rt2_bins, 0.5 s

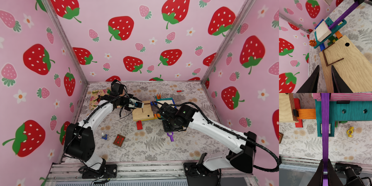R 192 -110 186, 21 3 -98, 13 -99 0, 11. L 348 63 220, 22 -81 -55, -78 20 -60, 30. Camera -107 71 893, 63 -1 -78, -2 -100 0

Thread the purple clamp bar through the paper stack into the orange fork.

0 136 129 128 128 128 128 255 128 128 128 128 128 128 175
